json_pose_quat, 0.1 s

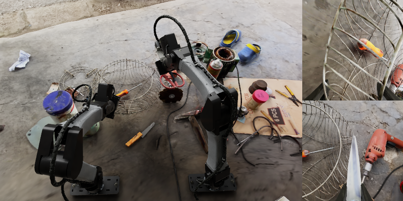R 492 -55 217, 56 16 -81, 39 -91 9, 20. L 358 194 91, 59 -7 -81, 75 -31 58, 70. Camera -147 36 861, 57 -3 -82, -3 -100 2
{"right": {"position": [0.492, -0.055, 0.217], "rotation": [0.017, -0.929, -0.206, -0.308], "gripper": 0.020}, "left": {"position": [0.358, 0.194, 0.091], "rotation": [0.207, 0.776, 0.548, 0.233], "gripper": 0.070}}

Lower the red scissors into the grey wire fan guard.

{"right": {"position": [0.524, 0.046, 0.251], "rotation": [0.088, -0.887, -0.218, -0.398], "gripper": 0.000}, "left": {"rotation": [0.207, 0.777, 0.547, 0.233], "gripper": 0.030}}
